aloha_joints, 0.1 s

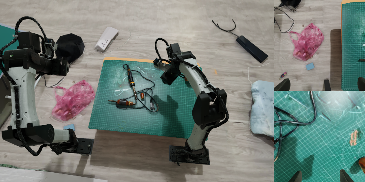R joints 19 107 94 -65 -3 -37, 377 -173 136, 18 11 -98, 82 -57 8, 54. L joints 13 78 99 -84 6 11, 280 358 302, 46 0 -89, 2 -100 1, 94. Camera -133 -30 942, 46 2 -89, 8 -100 2
[0.230, 1.362, 1.724, -1.459, 0.100, 0.185, 1.00, 0.323, 1.873, 1.648, -1.138, -0.055, -0.646, 0.57]

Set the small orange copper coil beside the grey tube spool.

[0.230, 1.362, 1.724, -1.459, 0.100, 0.185, 1.00, 0.446, 1.924, 1.757, -1.298, 0.003, -0.806, 0.56]
